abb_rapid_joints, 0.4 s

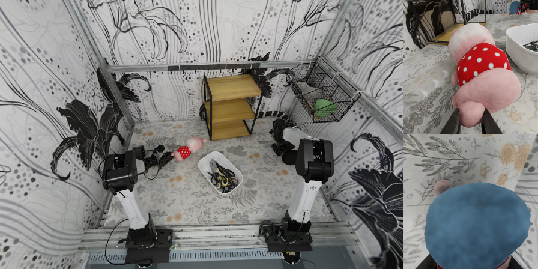R joints -6 117 84 -45 27 -24, 412 -424 62, 13 -47 -87, 24 -84 49, 60. L joints 13 115 46 25 66 46, 400 242 71, 49 -82 -29, -87 -48 -10, 21. Camera -128 55 874, 65 0 -76, -2 -100 -3
T_ROB_R: MoveAbsJ [-6.1,117.3,83.6,-45.2,26.9,-24.3], vmax, fine, tool0;
T_ROB_R: g_MoveTo 59.9;
T_ROB_L: MoveAbsJ [12.8,114.6,46.1,25.0,66.3,46.0], vmax, fine, tool0;
T_ROB_L: g_MoveTo 21.1;

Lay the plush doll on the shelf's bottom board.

T_ROB_R: MoveAbsJ [-6.1,114.7,84.4,-47.8,27.0,-24.3], vmax, fine, tool0;
T_ROB_R: g_MoveTo 53.6;
T_ROB_L: MoveAbsJ [12.7,112.5,46.9,22.1,66.4,45.9], vmax, fine, tool0;
T_ROB_L: g_MoveTo 15.2;
